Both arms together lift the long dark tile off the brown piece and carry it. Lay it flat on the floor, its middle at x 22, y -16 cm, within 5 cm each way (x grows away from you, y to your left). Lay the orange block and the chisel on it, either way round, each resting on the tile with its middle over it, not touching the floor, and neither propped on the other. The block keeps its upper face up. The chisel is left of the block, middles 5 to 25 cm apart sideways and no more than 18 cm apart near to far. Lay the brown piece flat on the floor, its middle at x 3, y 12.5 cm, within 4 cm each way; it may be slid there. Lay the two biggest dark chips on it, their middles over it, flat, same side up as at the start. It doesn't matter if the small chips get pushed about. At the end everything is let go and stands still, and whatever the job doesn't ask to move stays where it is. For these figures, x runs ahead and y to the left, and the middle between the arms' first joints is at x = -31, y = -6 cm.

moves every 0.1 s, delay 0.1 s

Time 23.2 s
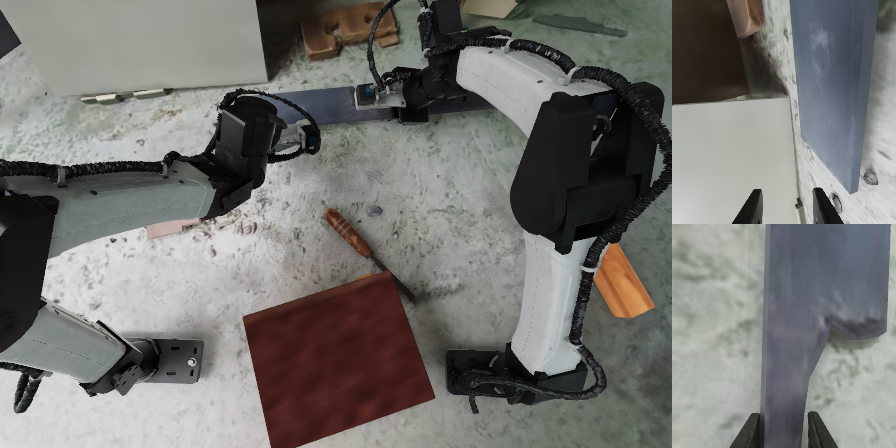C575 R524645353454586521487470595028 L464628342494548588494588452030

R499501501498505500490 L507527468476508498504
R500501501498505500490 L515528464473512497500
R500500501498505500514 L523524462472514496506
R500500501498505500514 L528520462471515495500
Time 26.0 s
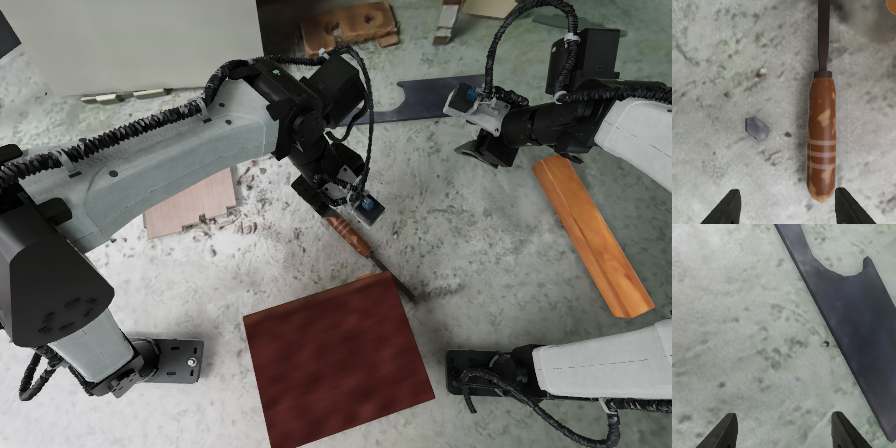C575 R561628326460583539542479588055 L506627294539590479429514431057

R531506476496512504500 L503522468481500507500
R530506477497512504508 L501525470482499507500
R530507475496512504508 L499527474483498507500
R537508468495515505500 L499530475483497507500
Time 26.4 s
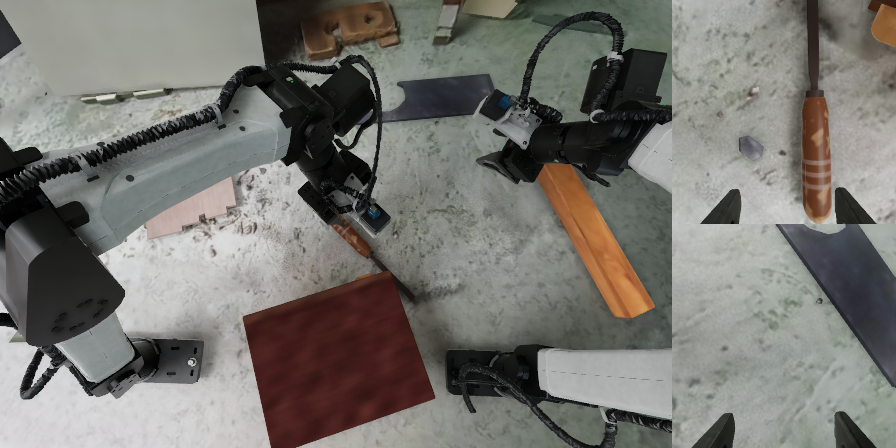C575 R570627321463582543553481583061 L508628290538589475427513433057

R529507474496512504500 L498530476484497507500
R527507472495511505500 L497529477484497507500
R527509469494512505500 L496528478484496507500
R534510464493515506500 L495528479484496508500
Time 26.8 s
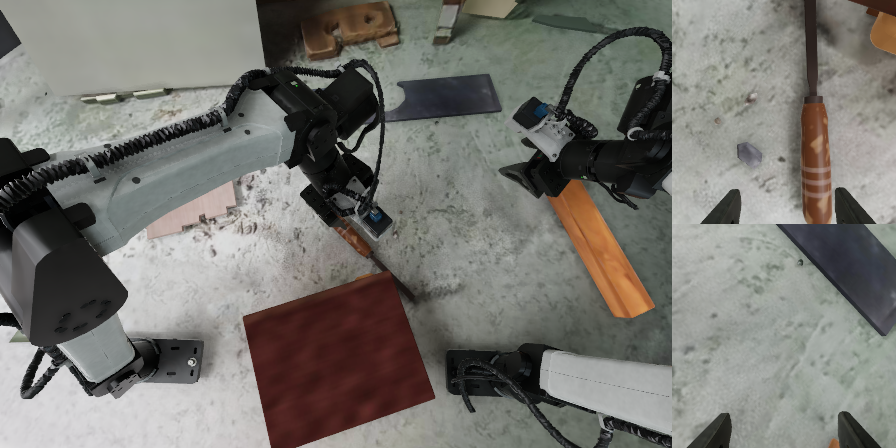C575 R581626316467581548564482575063 L509629289538589474426512434057

R524510468493511505500 L495527479484496508500
R522511467493511506508 L495527479484496508500
R523512465492511508508 L494524481486496507500
R530512459492514508500 L494516484489497506500
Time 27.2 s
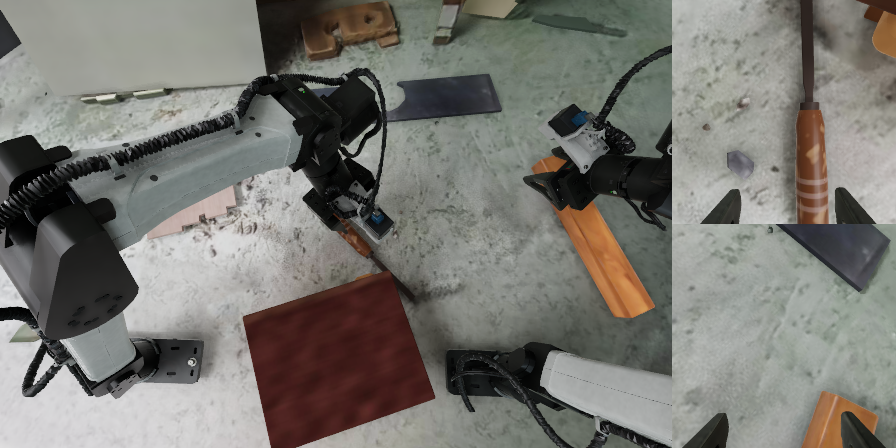C575 R593626310472581552575484564070 L509634287536588468427505432057

R520511465493510507500 L495506490494498504500
R517511465493509507500 L497500495497499502500
R518511464493509508500 L498499497
R526512460492512508500 L498499499
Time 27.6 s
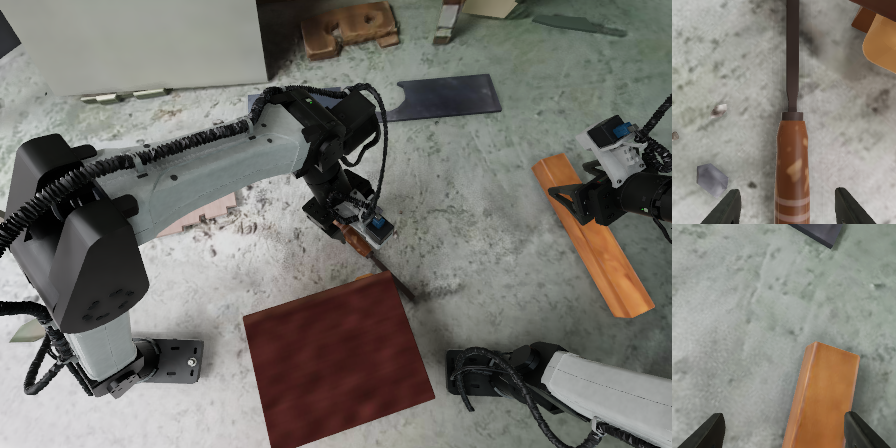C575 R602626305477580555583488554070 L508636284534587464428499430057

R517511466493509507500
R513510470493509508508
R511510472494510508508
R512509473494511508500
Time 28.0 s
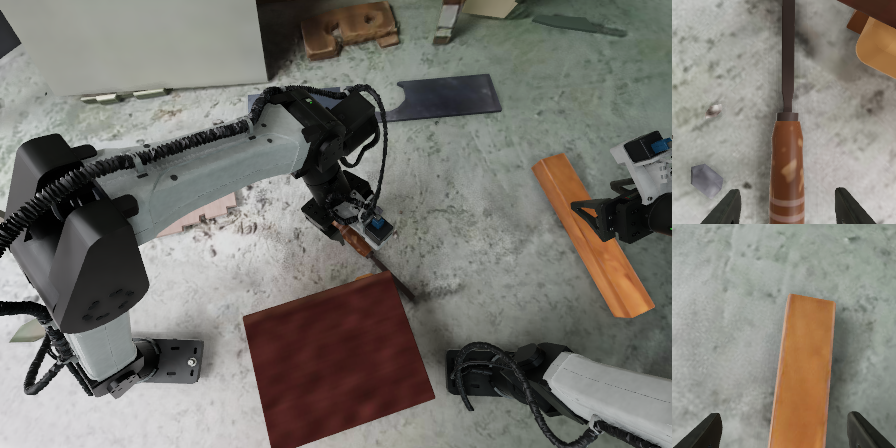C575 R612626297481581555590492542076 L507636284533587463428498430057

R511511475495509507500
R506512478495506507500
R505513480495504507500
R502513481495503507500
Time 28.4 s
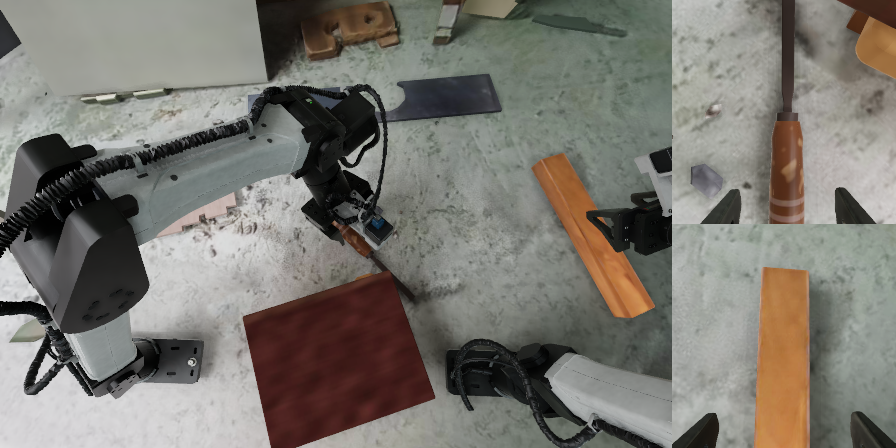C575 R618626293486581556594493533078 L507636284533587463428498430057

R498513485495501507500
R496516487495500507500
R496518488496499507500
R497520487496499507500
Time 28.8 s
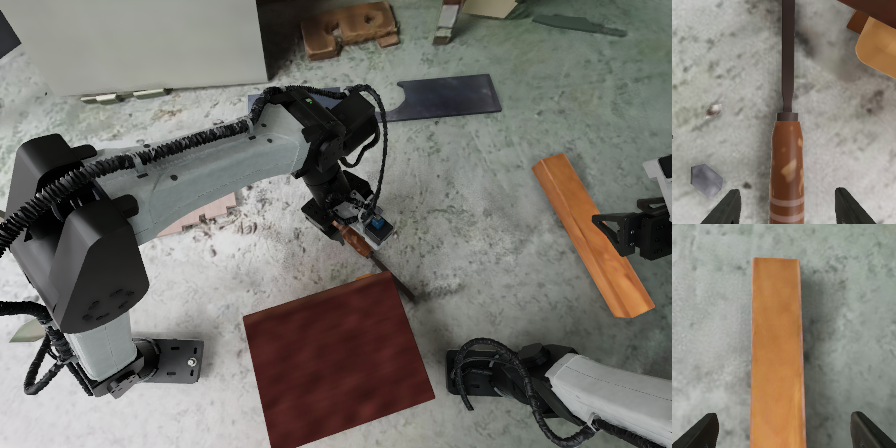C575 R620627291486581556595495530078 L507636284533587463428498430057

R498521487496499506500
R497521488496498505500
R495519489496498505500
R494517489496498505500
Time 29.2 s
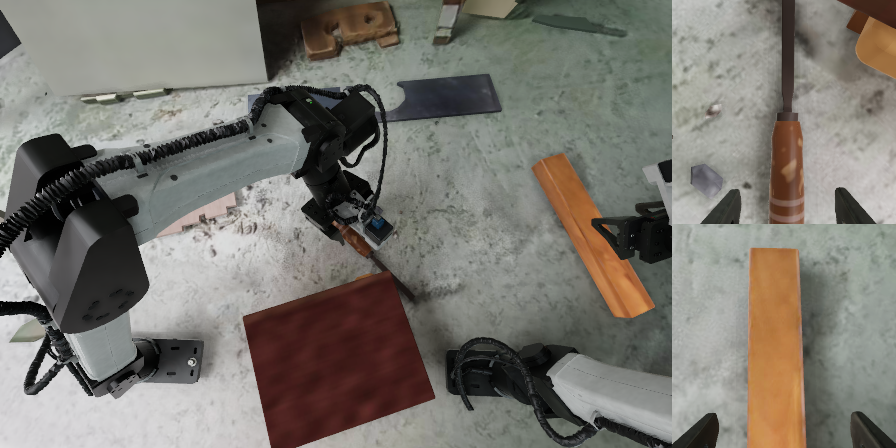C575 R621629290486582556595496530078 L507636284533587463428498430057

R494516490496498505500
R494516490496499506500
R494516490496499506500
R494515490497499506500
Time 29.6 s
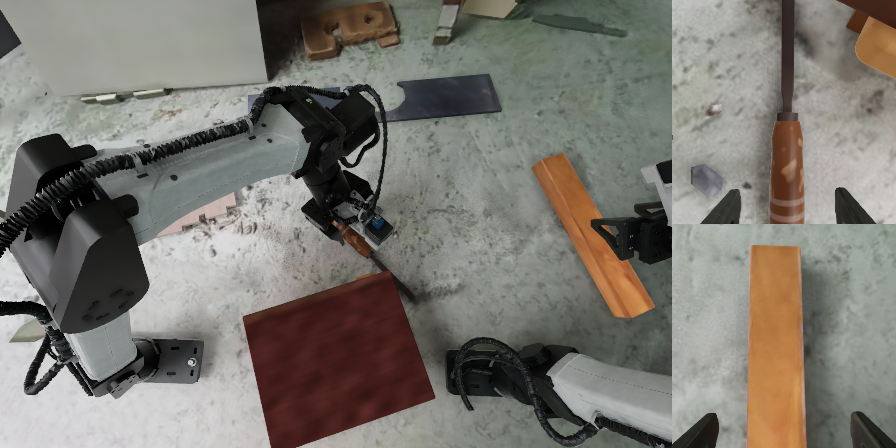C575 R621630290485582555595497531078 L507636284533587463428498430057

R494512491497499505500
R493508494498499503500
R492506495498499503500
R493505496498500503500
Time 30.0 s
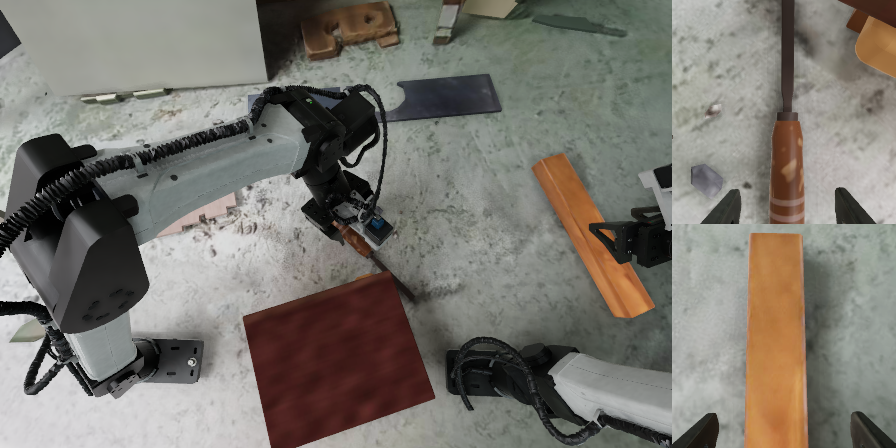C575 R620632288483582554595499532078 L507636284533587463428498430057

R495503497
R497502498
R498501499
hold
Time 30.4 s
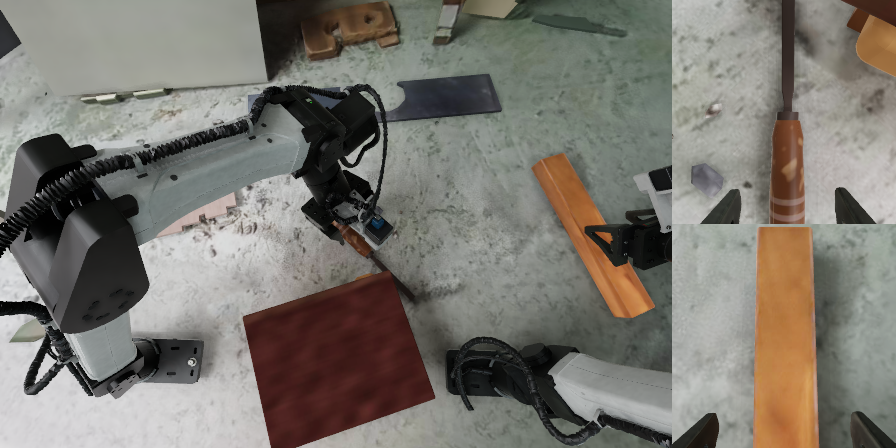C575 R619633288482583553595501532078 L507636284533587463428498430057

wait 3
R500505500 L500507500
R501510500 L500514500
R501517501 L500522500
R504519503 L499529499
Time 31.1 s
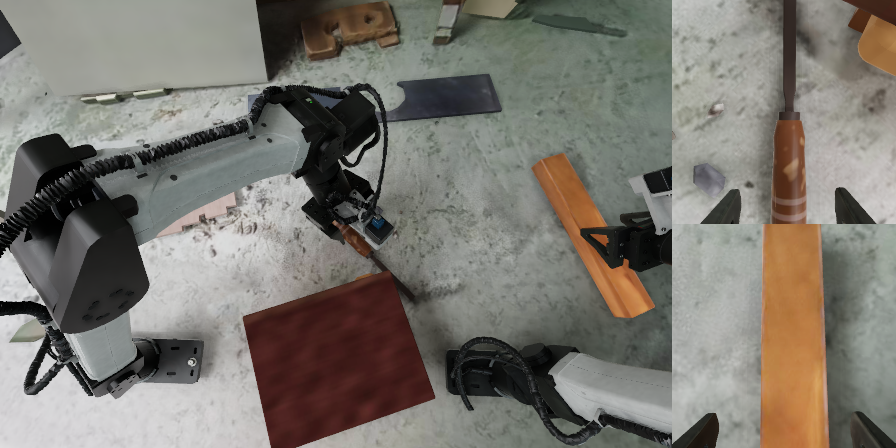C575 R618635287479583552595504532078 L508636284534587464428499430057

R507516505502500497500 L497533497499499501500
R510508506503500496500 L497528498
R510506507503500495500 L499522499
R509507506503500495500 L499518500
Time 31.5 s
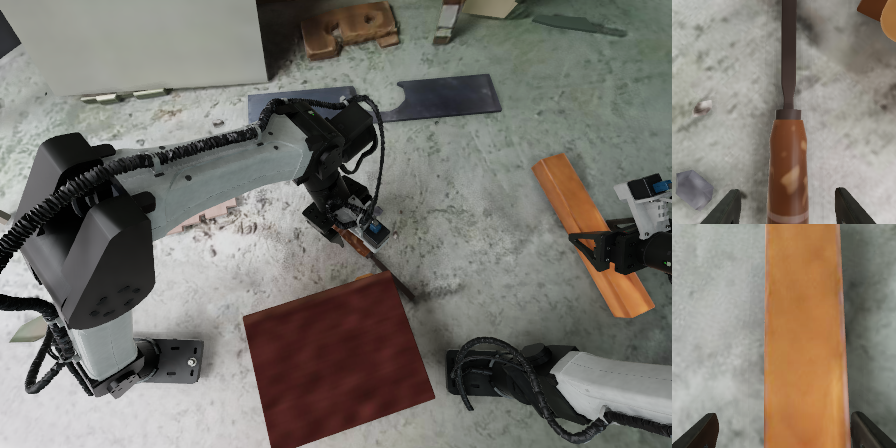C575 R617640286477583550595506532078 L507641284534587464428499430057

R508509505503501496500 L498519498
R508509505503501496500 L497521497
R508505506503501496500 L496519497
R509504506503500496500 L497516497
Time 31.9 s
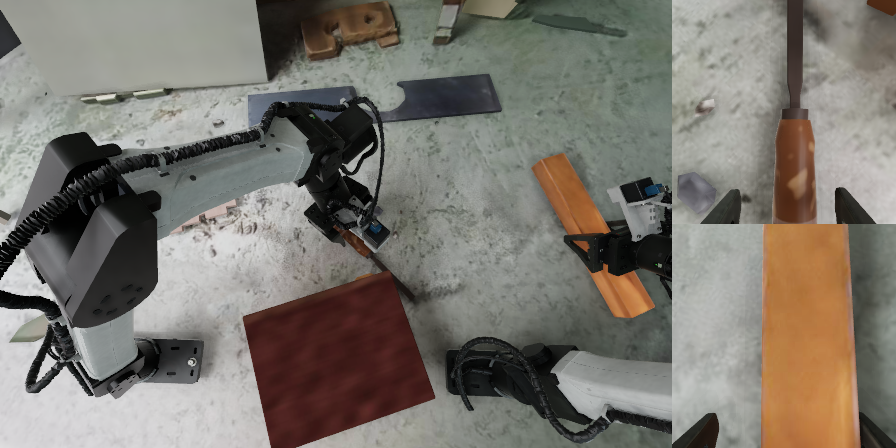C575 R617644286478583551595506532078 L508643285535587465428500430057

R509505506503500496500 L497514497
R508505505503500496500 L496513497
R507503505503501496500 L496513496
R508500505503501496500 L496513496
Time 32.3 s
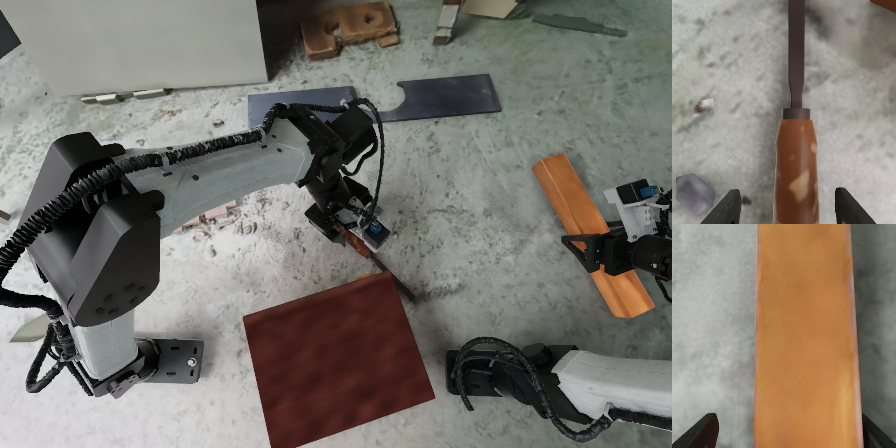C575 R617646286478583551595506532078 L508644285535587465428500430057

R508499505503500496500 L497511497
R508498505502500497500 L499507499
R507498505502500497500 L500503500
R507498504502501497500
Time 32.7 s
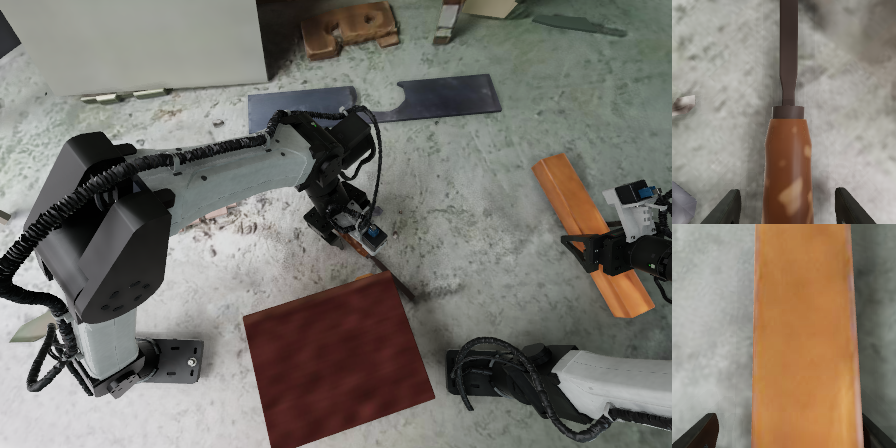C575 R618646286478583551595505532078 L507647284534587464428499430057

R506498504502501497500 L499500499499499500460
R504498503 L499499499499499501460
R502498501 L500499499499499500462
L500498500500500500474
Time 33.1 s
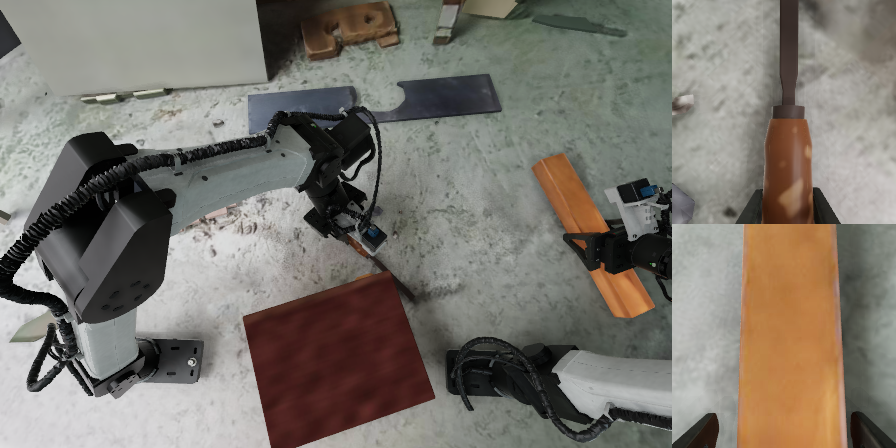C575 R619646287481583553595502532078 L507647284534587464428499430027

L500499500500500500473
L500499500500500500473
R500499500500500500460
R500499500500500500460
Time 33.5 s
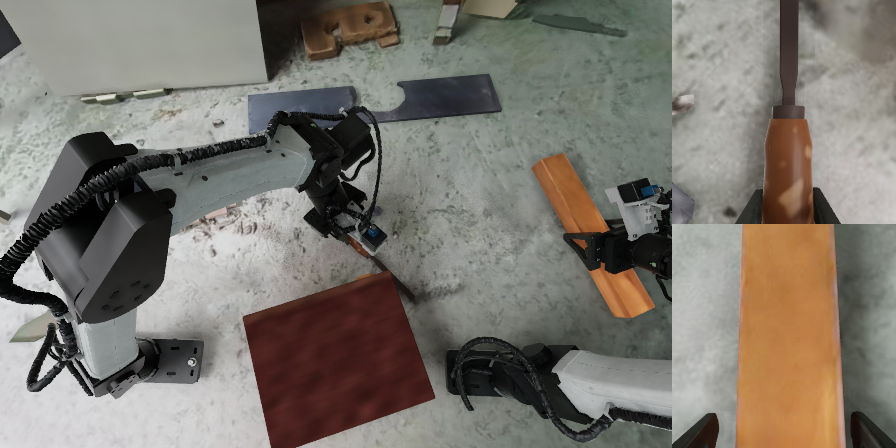C575 R619646287481583553595502531069 L507647284534587464428499430027

R500499500500500500460
R499499499500500500460
R499499499500500500460
R500499499500500500460
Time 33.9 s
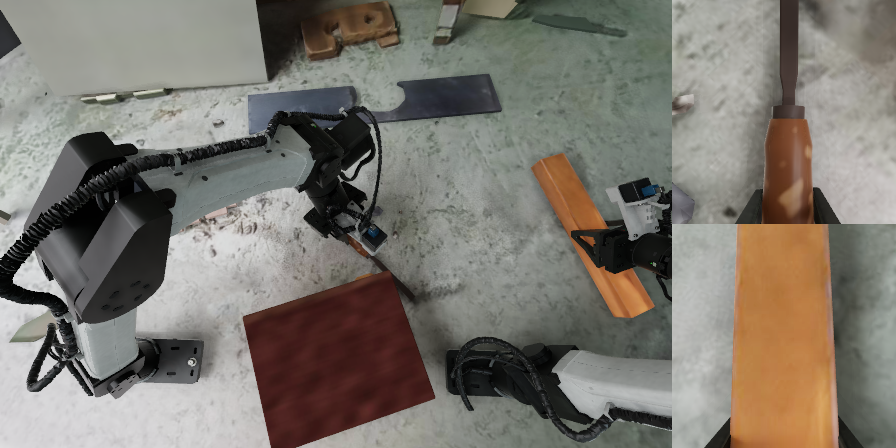C575 R620645288481582553595501531048 L507647284534587464429498430027

R499499499
R500499500
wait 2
R499492500 L500491500
R500485500 L500484500
R500473499 L506474501
R501462500 L511464503
R505452504 L521458506
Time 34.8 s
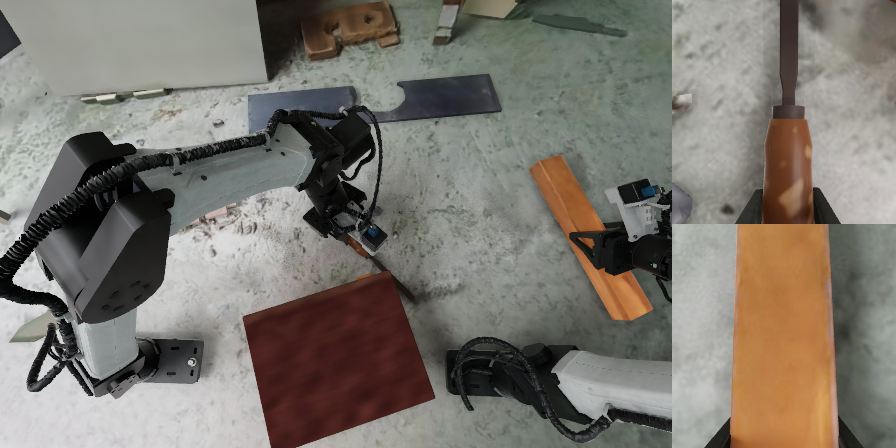C575 R617643286478583551595505531048 L508644285533587464429498430027

R508447508503500497490 L526460505
R502452512502500497490 L521469506
R494459515 L513479509496500503490
R485470521501505499490 L502489509495494504490
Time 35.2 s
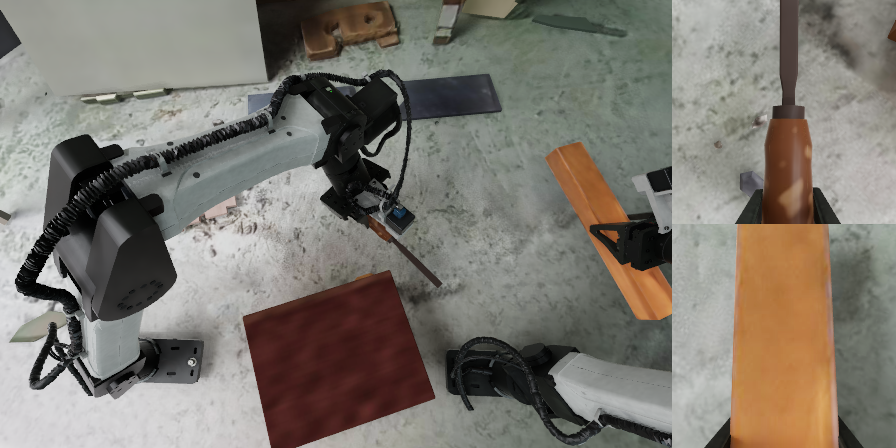C575 R619632287481583552595503530048 L517633289537587467428504430027

R479476529502510499490 L496493508496488504490
R477481535502514498490 L491494512496483503490
R477487538503516497490 L490494520498480501490
R484490539504517496490 L492490526500481499490
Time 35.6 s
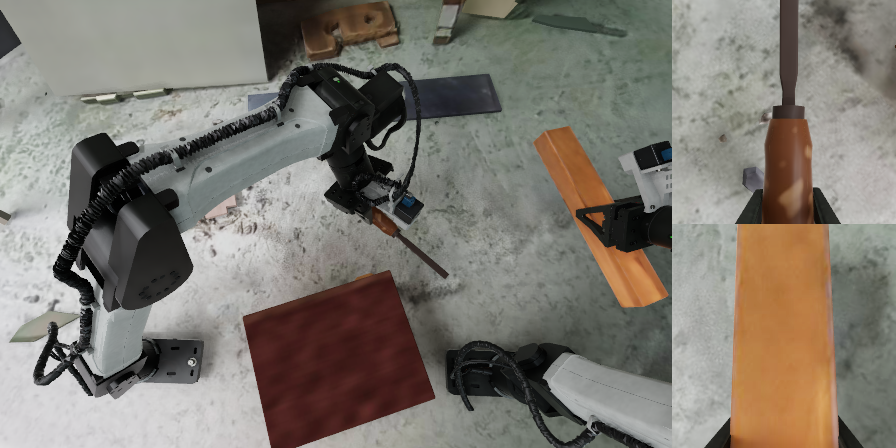C575 R609629293481584550597507525048 L516634291535587465435495424027

R488489542505518494490 L495484532503480497490
R490485546507519493490 L497479535505480495490
R492482547508518492490 L497479533506481495490
R491480549510519492490 L496477535506480495490
